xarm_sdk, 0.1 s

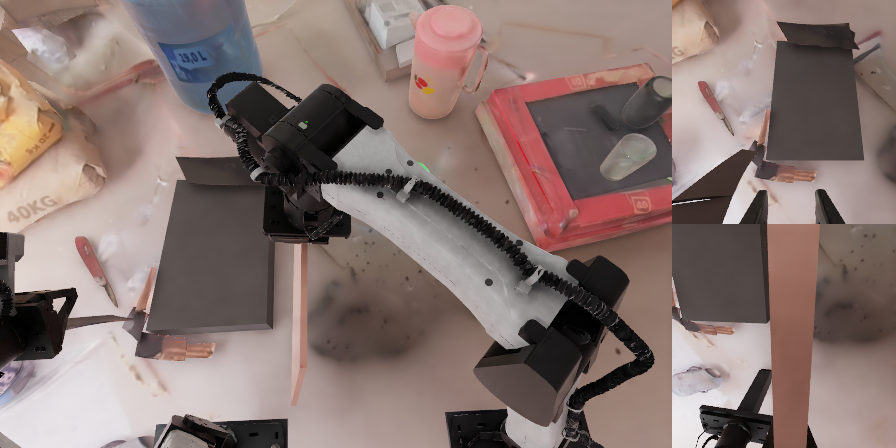R 273 74 402, 4 18 -98, -2 -98 -18, 8. L 197 389 422, 66 0 -75, 0 -100 1, 28. Camera 59 14 911, 41 3 -91, -4 -100 -5
right.set_servo_cartesian([272.9, 74.2, 401.8, -169.5, -1.8, -1.5])
right.set_gripper_position(72)
left.set_servo_cartesian([197.0, 388.8, 421.8, 179.4, -41.0, 0.7])
left.set_gripper_position(255)

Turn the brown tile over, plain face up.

right.set_servo_cartesian([284.4, 63.9, 375.3, -176.3, -1.5, -8.8])
right.set_gripper_position(0)
left.set_servo_cartesian([197.0, 388.9, 422.1, 179.4, -41.0, 0.6])
left.set_gripper_position(253)
